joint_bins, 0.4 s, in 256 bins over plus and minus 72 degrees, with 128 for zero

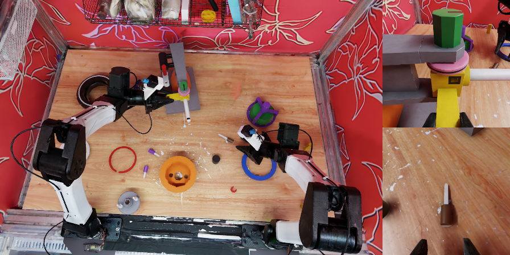R joints -3 91 37 -8 -45 -53, 314 -206 42, 38 68 -63, 87 -49 0, 36. L joints -11 119 74 9 63 32, 448 65 127, 19 -94 -27, -98 -20 1, 21. Camera 24 -38 890, 38 2 -93, 5 -100 -1

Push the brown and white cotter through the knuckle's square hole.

136 134 126 143 134 134 100 128 128 128 128 128 128 56
